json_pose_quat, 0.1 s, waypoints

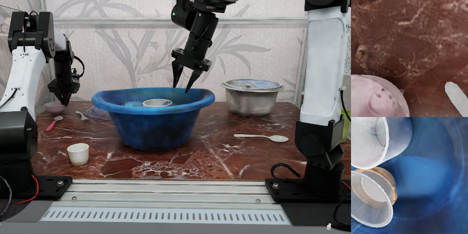R 249 -28 172, 14 33 -93, -23 -90 -36, 34. L 539 445 43, 29 19 -94, 0 -98 -20, 4. Camera -438 -30 303, 95 3 -31, 3 -100 0
{"right": {"position": [0.249, -0.028, 0.172], "rotation": [0.177, -0.974, 0.129, -0.048], "gripper": 0.034}, "left": {"position": [0.539, 0.445, 0.043], "rotation": [0.100, -0.984, 0.015, -0.145], "gripper": 0.004}}

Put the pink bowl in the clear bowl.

{"right": {"position": [0.263, -0.063, 0.183], "rotation": [0.170, -0.978, 0.116, -0.046]}, "left": {"position": [0.538, 0.445, 0.042], "rotation": [0.103, -0.984, 0.013, -0.142], "gripper": 0.000}}
